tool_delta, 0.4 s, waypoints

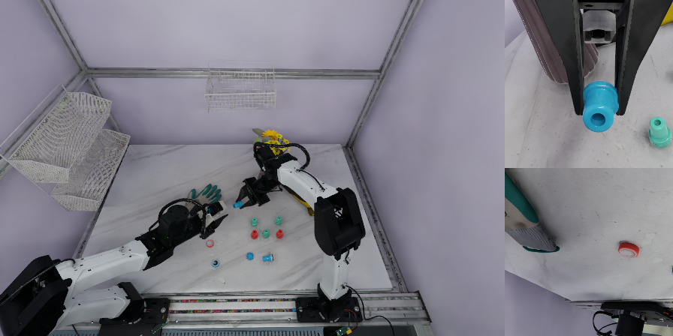R -31 717 432, -66 73 -16, 54 32 -78, 24. L -98 703 391, 68 34 64, 54 35 -76, 39. Camera 866, 1 77 64, 100 -1 0

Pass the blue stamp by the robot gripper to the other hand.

R491488490505499497476 L520500496499511503501
